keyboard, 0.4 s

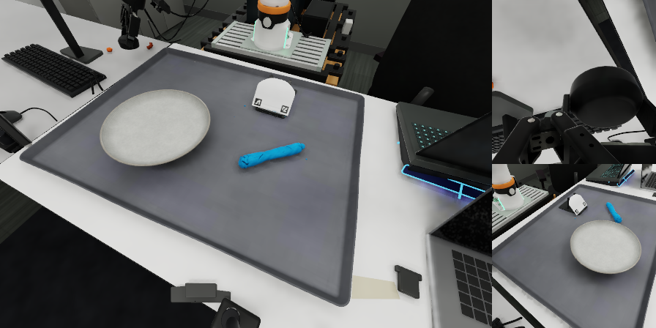R -421 343 758, -43 85 -32, 54 -4 -84, 67. Camera 416, 2 83 56, 100 -2 0

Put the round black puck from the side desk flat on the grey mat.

> d35 r1 s31 q2 x22
